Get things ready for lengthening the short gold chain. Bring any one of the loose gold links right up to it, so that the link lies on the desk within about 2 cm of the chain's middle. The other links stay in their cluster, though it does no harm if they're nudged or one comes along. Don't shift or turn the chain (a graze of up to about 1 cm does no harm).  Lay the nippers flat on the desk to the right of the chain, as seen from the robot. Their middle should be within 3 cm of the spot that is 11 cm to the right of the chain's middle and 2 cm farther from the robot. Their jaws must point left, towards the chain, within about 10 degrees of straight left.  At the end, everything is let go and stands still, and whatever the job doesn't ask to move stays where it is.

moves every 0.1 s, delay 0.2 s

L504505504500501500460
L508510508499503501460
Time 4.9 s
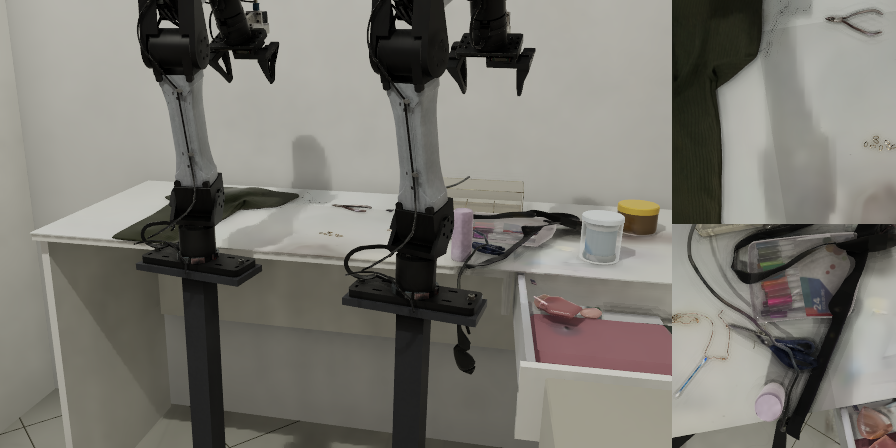C516 R568529558520587545591500460095 L454528607519587545592499462095

L515519515498505501460
L520526521498507502479
L523530526498508502487
L524530528499509502500
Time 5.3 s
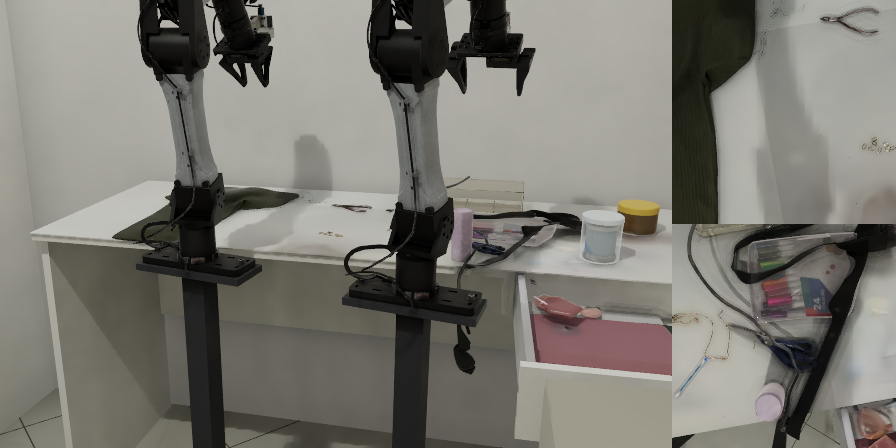C516 R568529558520587545591500460095 L458533610520588542591499458037

L523527527500509502500
L523527527500509502500
L524527527500509502500
L525528527500509502500
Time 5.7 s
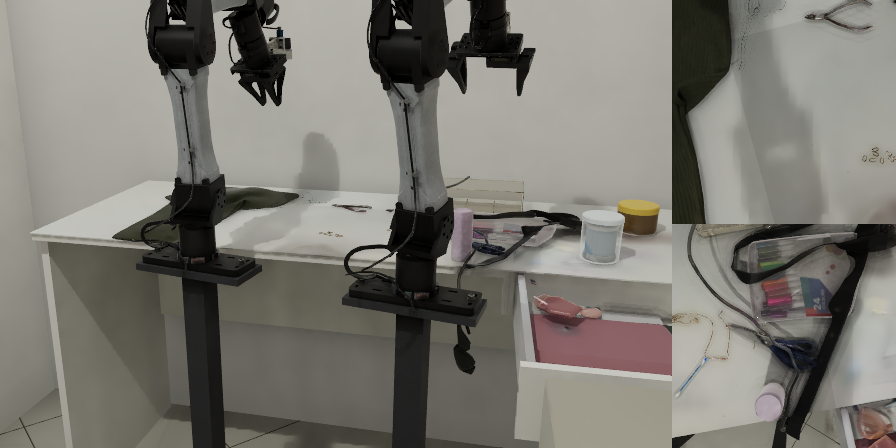C516 R568529558520587545591500460095 L465543617522590537587499450035

L525530527500509502500
L525530526499510502500
L525529526499510501500
L525529526499510501500
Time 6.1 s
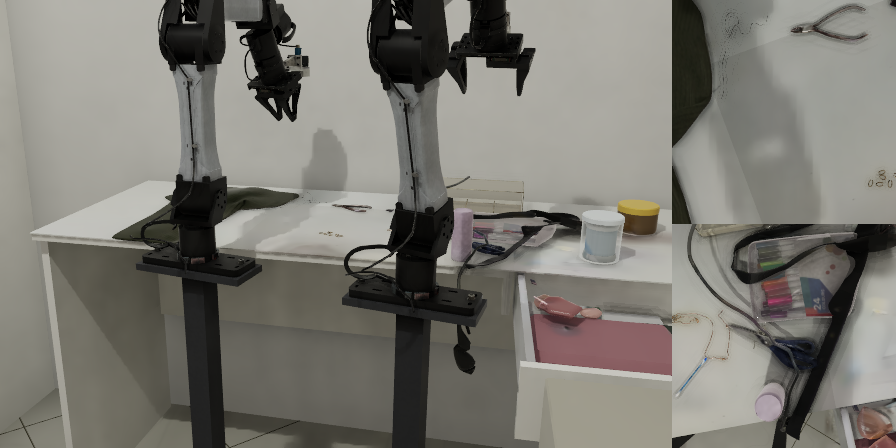C516 R568529558520587545591500460095 L473552625523591533582500443035

L527526527500511500500
L529522527501511500500
L530521528501512499500
L529523526500512499500
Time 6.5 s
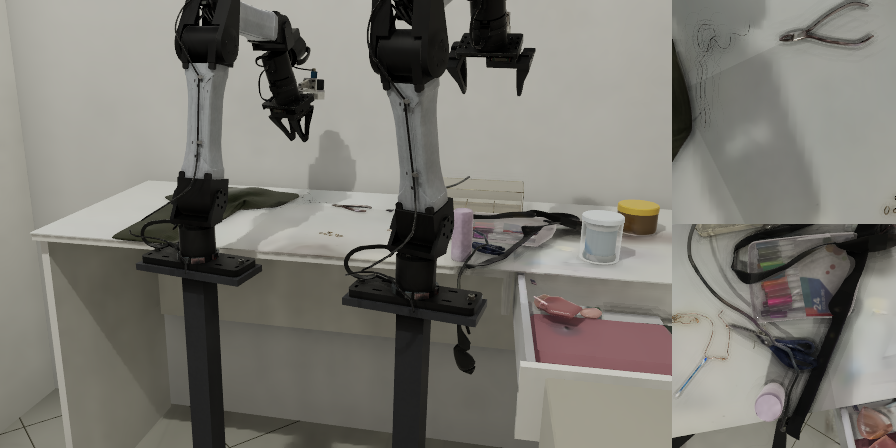C516 R568529558520587545591500460095 L479564633523593527577500436035

L527525525500512500500
L526527522499511500500
L524525519500510500500
L522522517500509499500
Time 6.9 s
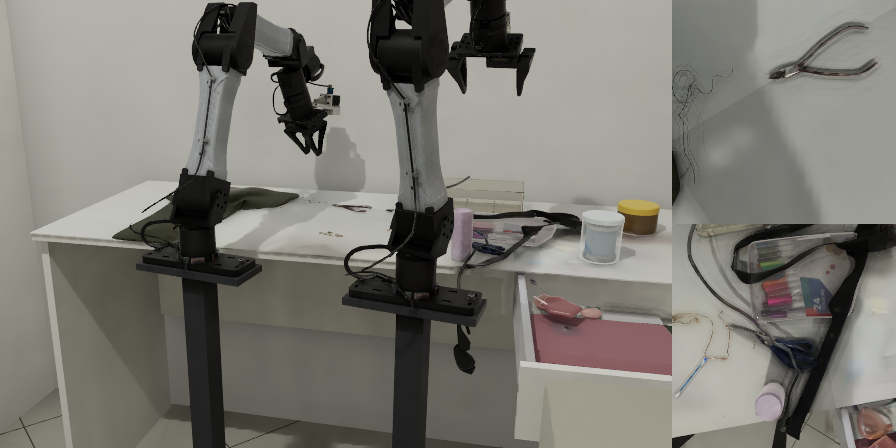C516 R568529558520587545591500460095 L486574641524594524570500429035

L517514512500507499500
L514511510500507499500
L513509508500506499500
L512510507500506499500
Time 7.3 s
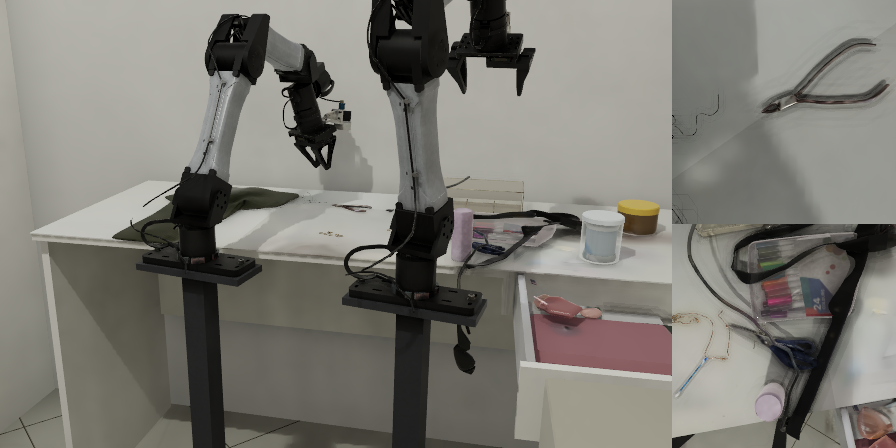C516 R568529558520587545591500460095 L491581645524595522566501425035

L512510505499505499500
L511509504499505499500
L509506503499504498500
L509506503499504498500
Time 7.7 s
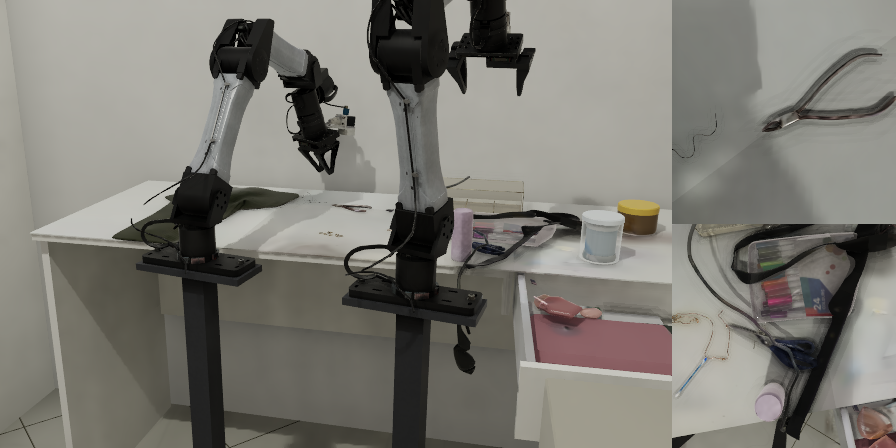C516 R568529558520587545591500460095 L492585647524595521563501423035

L509506503499504498500
L509508504499504499500
L508506502499503499500
L507504501499503499500
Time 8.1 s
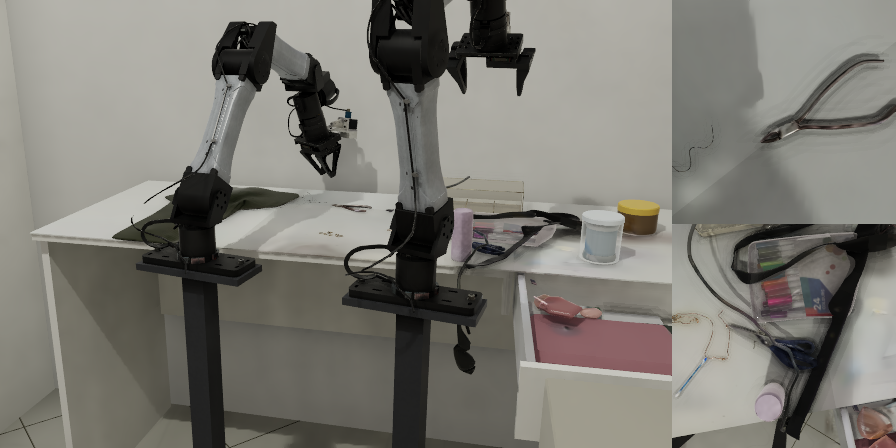C516 R568529558520587545591500460095 L493586648524595520562501421035

L507501500499502499500
L506501500
L506501500
L505501499
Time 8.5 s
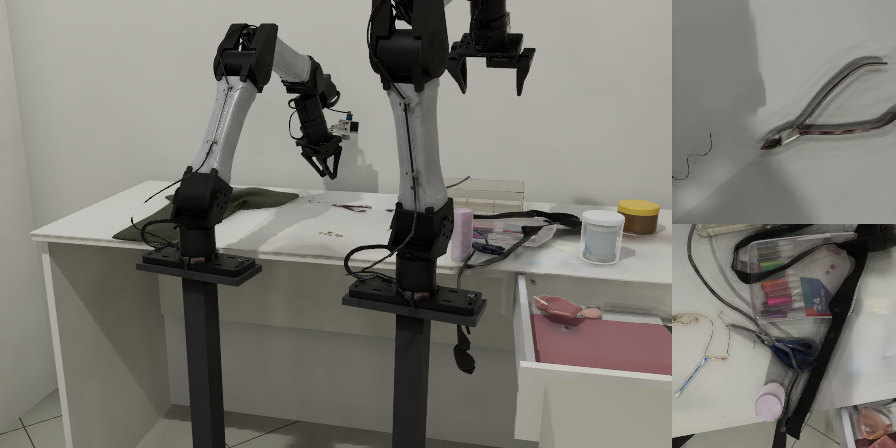C516 R568529558520587545591500460095 L494587648525595520561501421035

L504501499
L503501498
L501501497
L500501497
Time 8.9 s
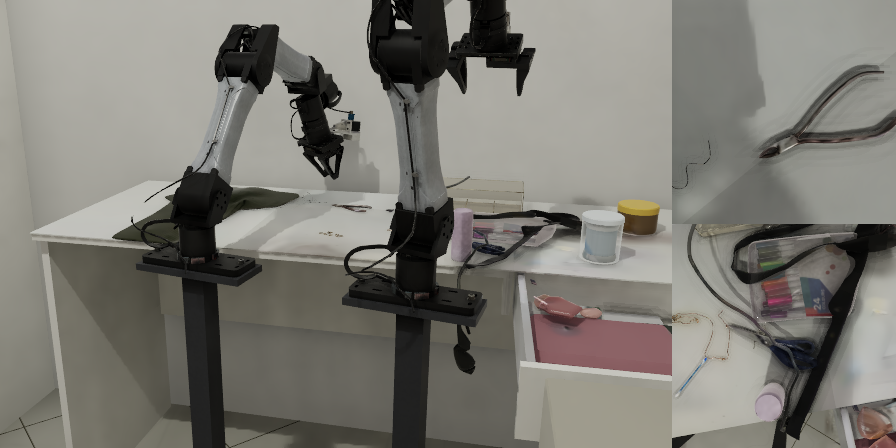C516 R568529558520587545591500460095 L495587649526595520560501420035

L499501497
L499501498
hold
hold
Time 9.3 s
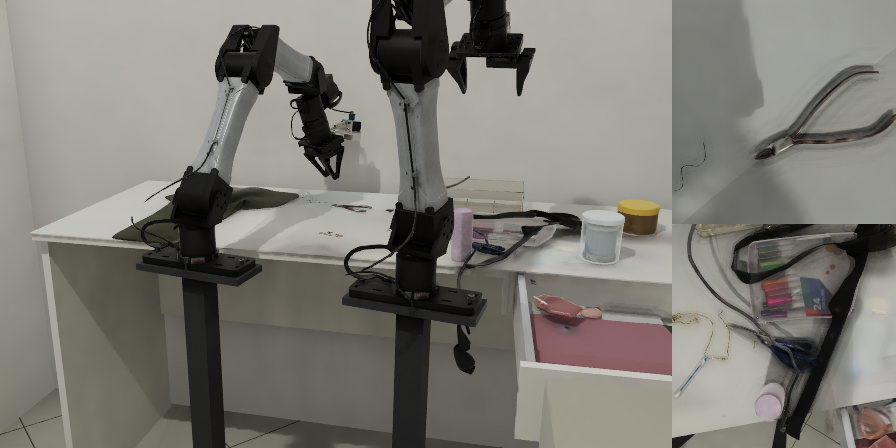C516 R568529558520587545591500460095 L495587648526595519560500420035

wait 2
L500501500500503500500
L501502501500506499500
L502504502501511499500
L502506503501515498500
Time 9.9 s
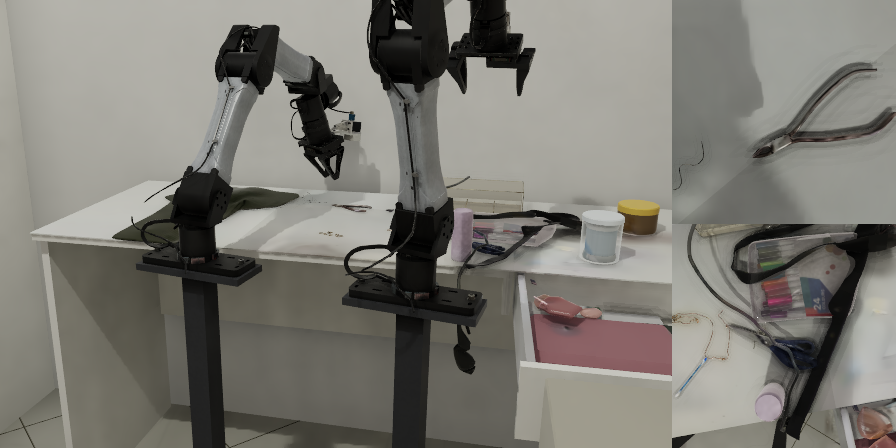C516 R568529558520587545591500460095 L495588648526595518558500419035

L503507504502520498500
L503507504502524498500
L502507505503526497500
L501507505502527497500
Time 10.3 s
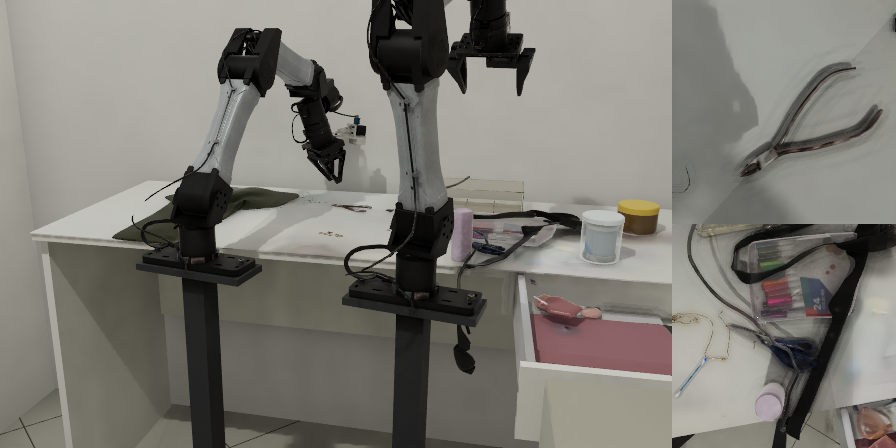C516 R568529558520587545591500460095 L498590648530594514543500410035

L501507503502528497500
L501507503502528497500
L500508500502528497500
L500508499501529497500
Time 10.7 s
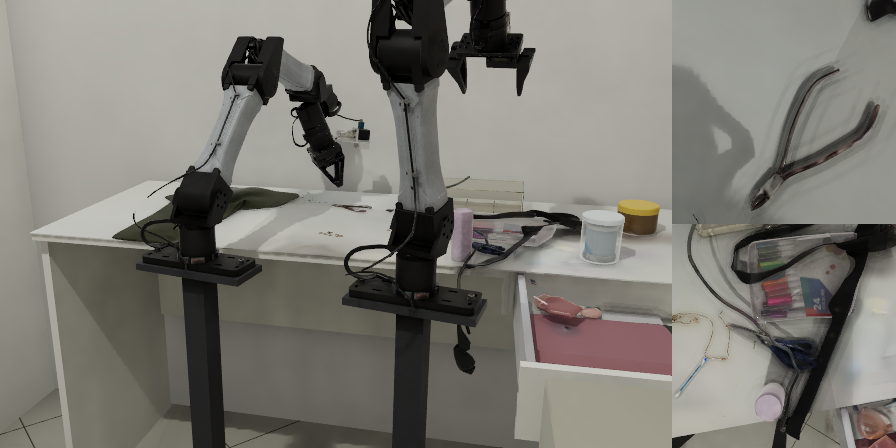C516 R568529558520587545591500460095 L500593651536593508517502402035

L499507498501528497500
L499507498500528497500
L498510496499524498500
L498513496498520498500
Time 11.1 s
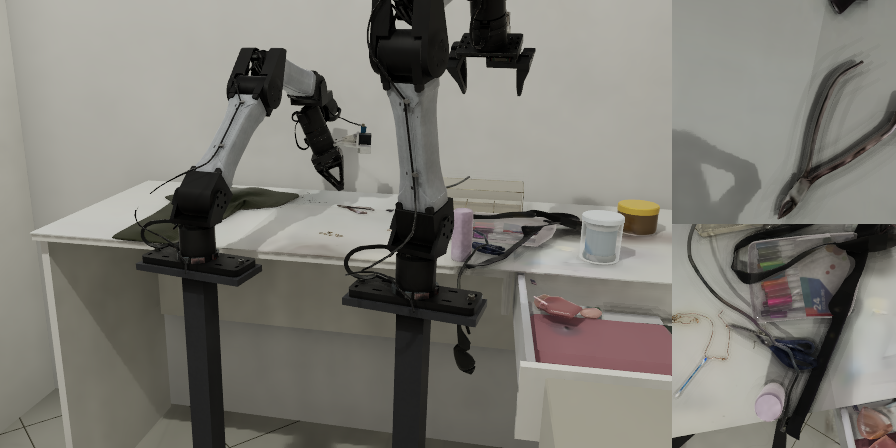C516 R568529558520587545591500460095 L501595652539592501490505401035

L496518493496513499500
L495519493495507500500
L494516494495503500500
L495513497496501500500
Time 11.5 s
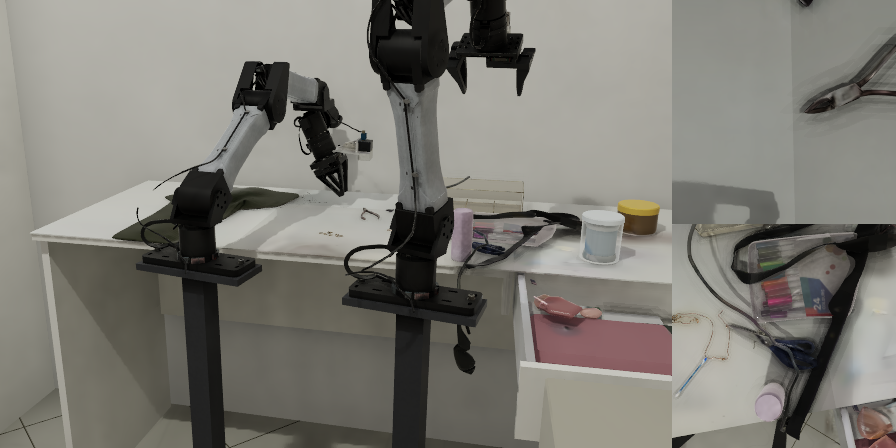C516 R568529558520587545591500460095 L502600652539592494473505404035

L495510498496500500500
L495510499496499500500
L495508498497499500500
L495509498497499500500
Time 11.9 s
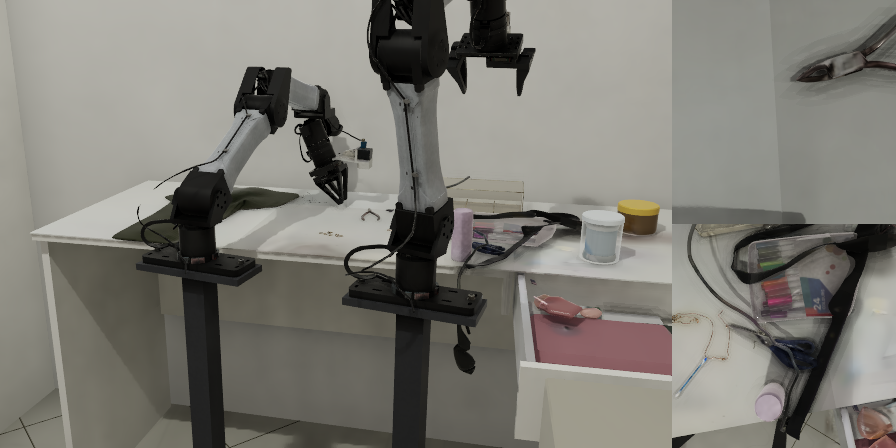C516 R568529558520587545591500460095 L502604652538592492472503404035

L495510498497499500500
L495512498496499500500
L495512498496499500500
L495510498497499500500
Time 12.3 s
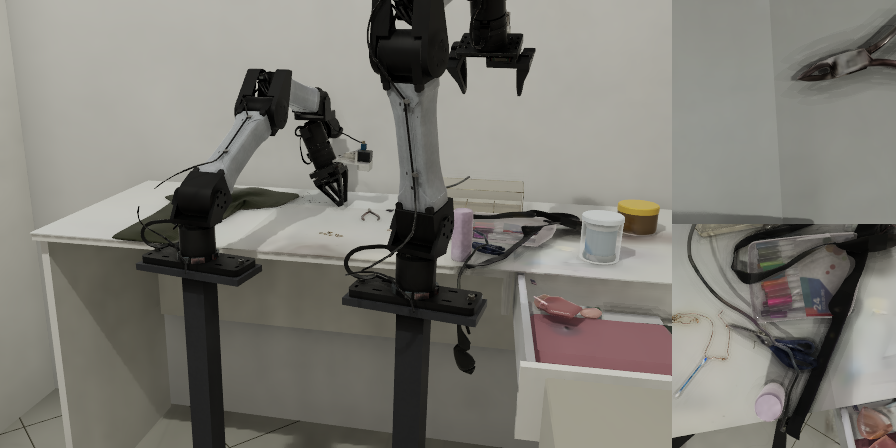C516 R568529558520587545591500460095 L502605651538592491471502404035

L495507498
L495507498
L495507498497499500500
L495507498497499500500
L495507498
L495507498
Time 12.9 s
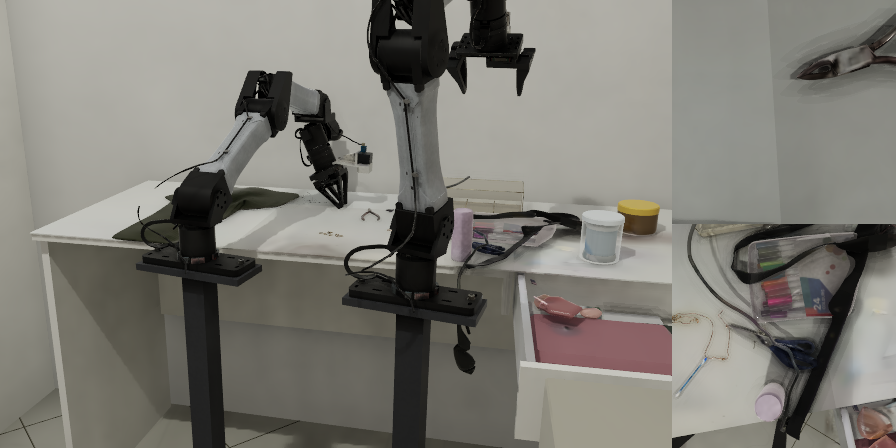C516 R568529558520587545591500460095 L502606651539592490471502404035

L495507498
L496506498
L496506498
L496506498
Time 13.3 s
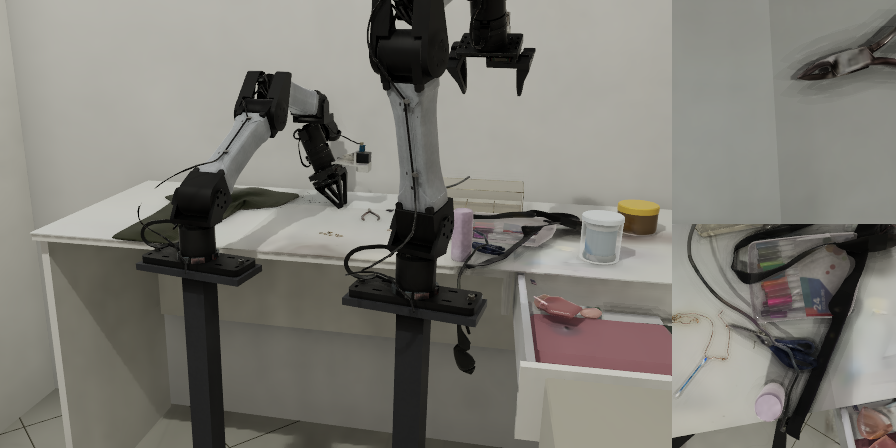C516 R568529558520587545591500460095 L502606651540591490472502404035

L496506498
L495498496
L495490495
L493478486499500504495
L491465478500501505495
L488459466500503508490
L490453461503505508491
L495449465506506506494
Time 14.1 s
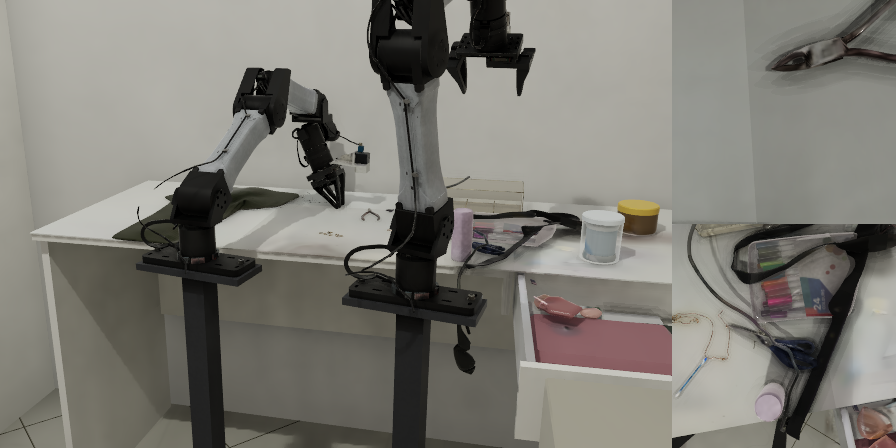C516 R568529558520587545591500460095 L498605646535592485472495404027

L501451465511508506500
L503457465513510506500
L501466463514511507500
L504471479514509504500
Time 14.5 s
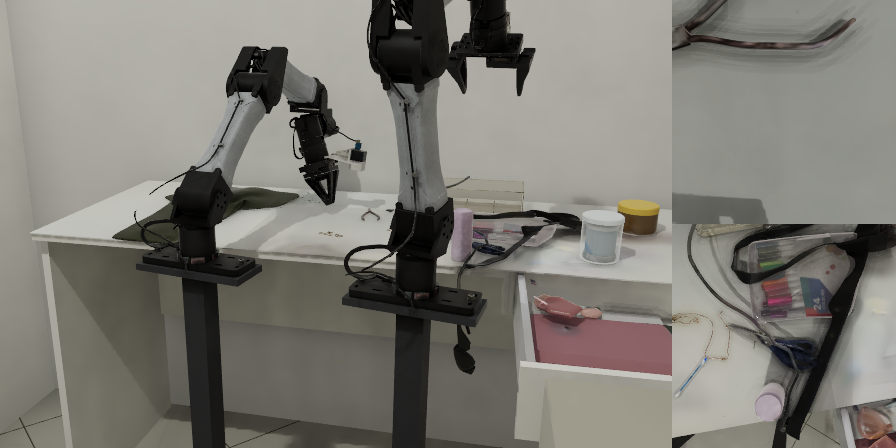C516 R568529558520587545591500460095 L494599631524595481467490406022

L503473481514508504500
L503475479515508504500
L500475468514509506500
L504473478514508503500
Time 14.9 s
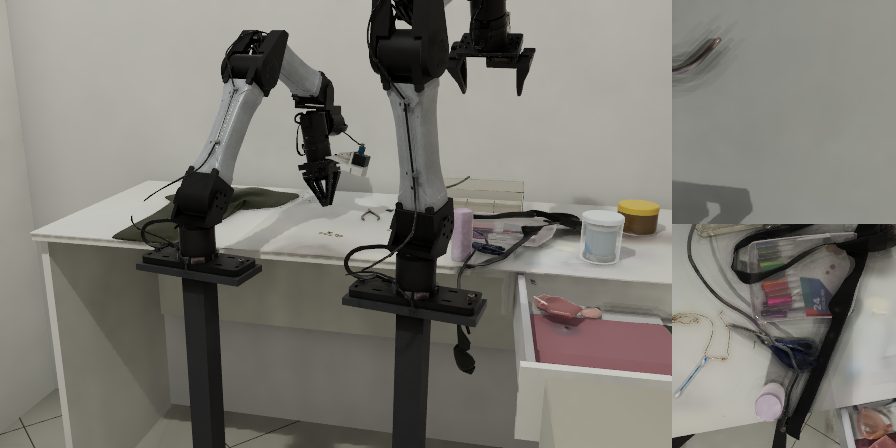C516 R568529558520587545591500460095 L492598620513598483460490409022

L505475481514507502500
L503480483514506502500
L500484478512506503500
L505481488511504500500
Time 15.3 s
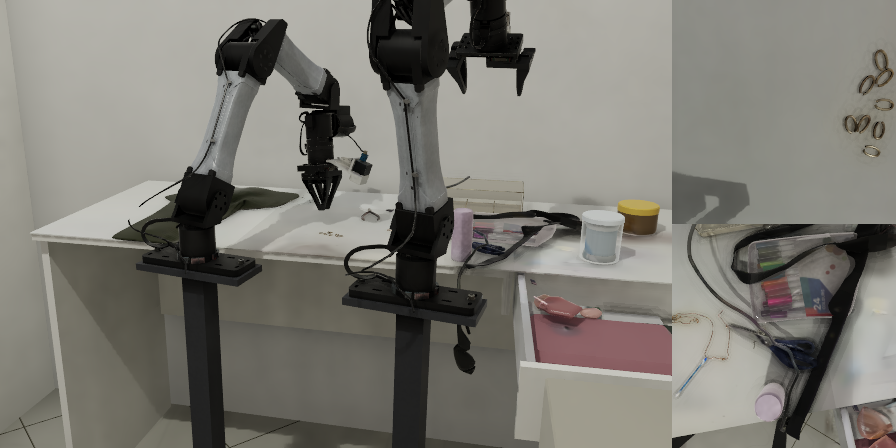C516 R568529558520587545591500460095 L490598609503599487452490413022

L507482493511503498500
L506484496511502497500
L504486493510502497500
L507485494510502497500
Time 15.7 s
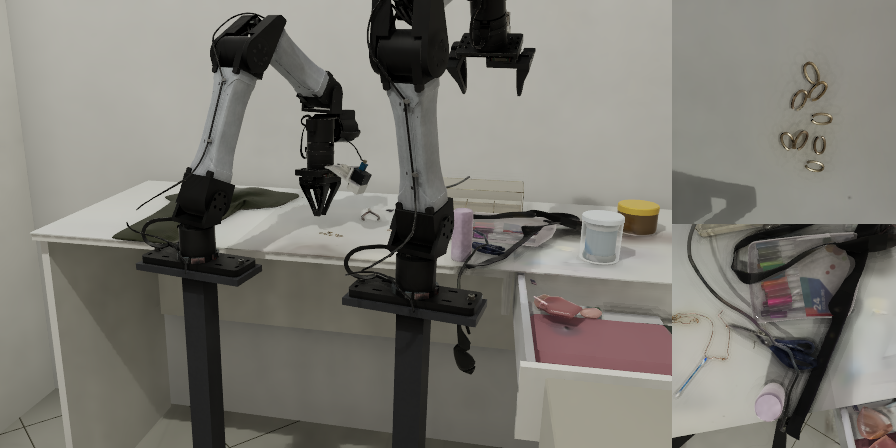C516 R568529558520587545591500460095 L488599603497599490448490415022

L509484497510501496500
L509483500509501495500
L509483500508500495500
L508484500508501495500
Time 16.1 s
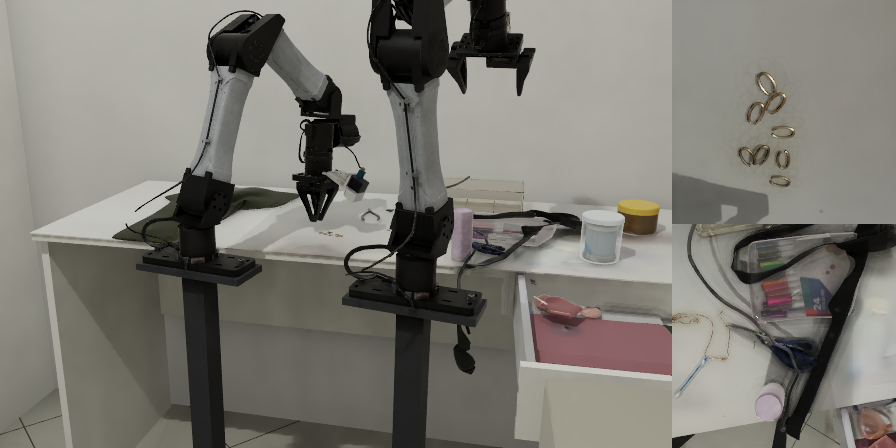C516 R568529558520587545591500460095 L487601599495600492446491416022

L509484498508501495500
L509484498508501495500
L510482501508500495500
L510481504508500495500
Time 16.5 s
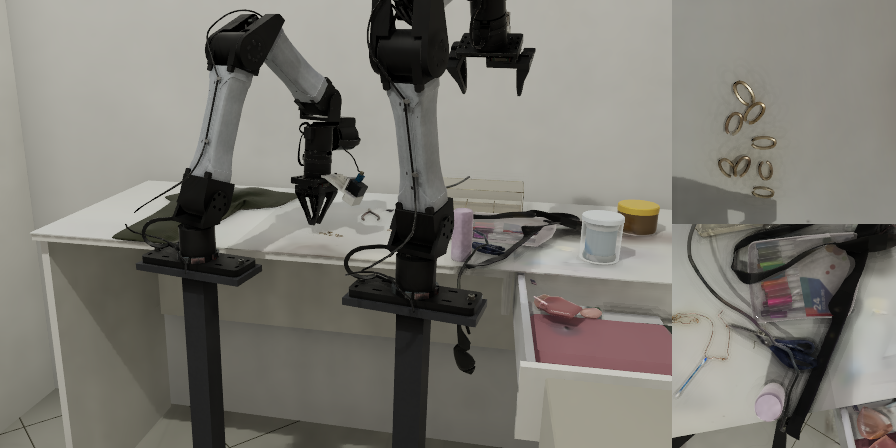C516 R568529558520587545591500460095 L487602597494600493445491417022

L510481505508500494500
L510481505507500494500
L510481504507500494500
L510481504507500494500
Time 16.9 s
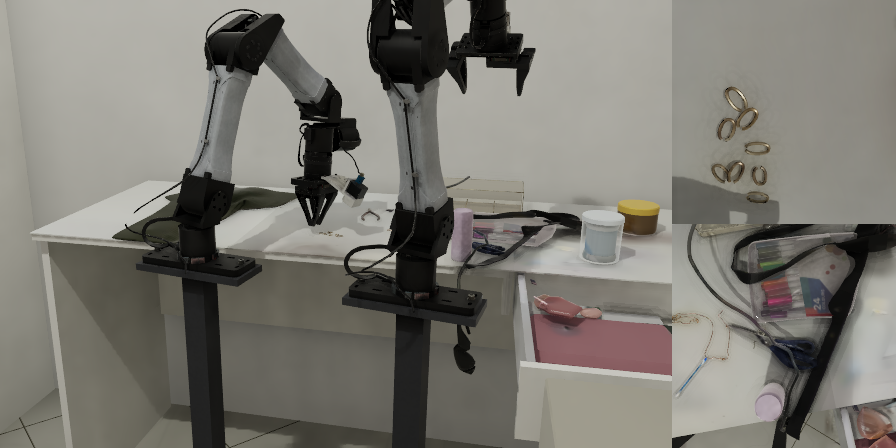C516 R568529558520587545591500460095 L487602597494600494445491417022

L509483504506500495500
L506488503504500497500
L502495501
hold
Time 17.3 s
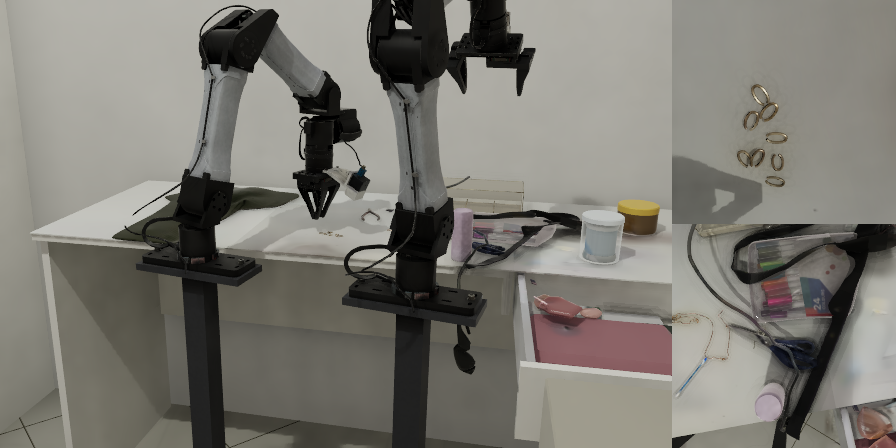C516 R568529558520587545591500460095 L489597598498600499444499417022

hold
L501505502
L502510502
L502514502
L501518500
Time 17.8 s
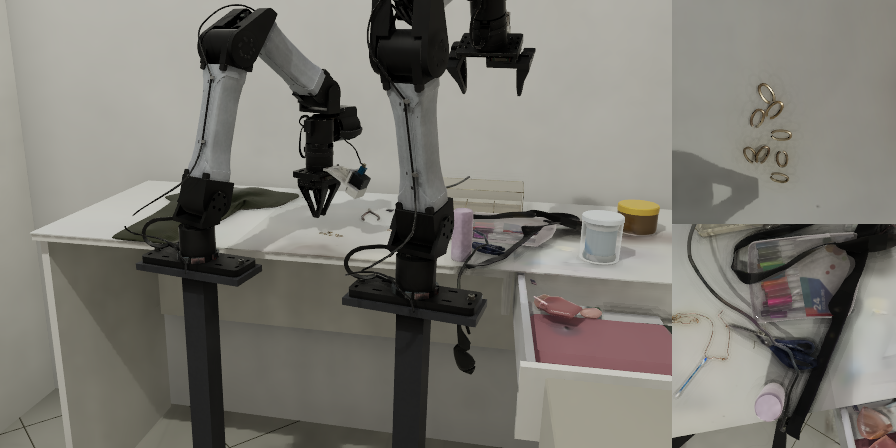C516 R568529558520587545591500460095 L490597598499600500445500417022

L499521499
L499522499
L498519498
L498518498
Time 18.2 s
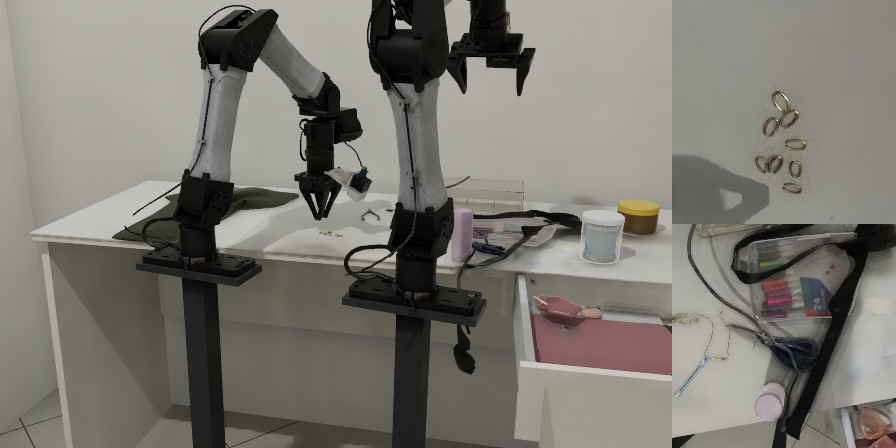C516 R568529558520587545591500460095 L490600599500600502445501417022

L498518498
L498518498
L497520497497500502500
L497520497497500502500
